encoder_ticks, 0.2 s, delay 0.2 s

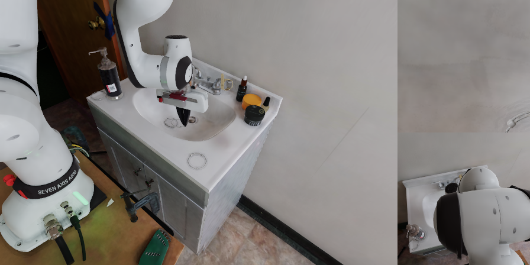R joints -21 20 11 -144 -37 162 -123, 445 -55 -53, -1 -12 -99, -22 97 -11, 3. Camera -39 -440 534, 58 38 -72, 59 -80 6
1812,2271,2176,415,1630,3892,654,3

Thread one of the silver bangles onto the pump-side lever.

1814,2279,2173,419,1627,3895,657,0
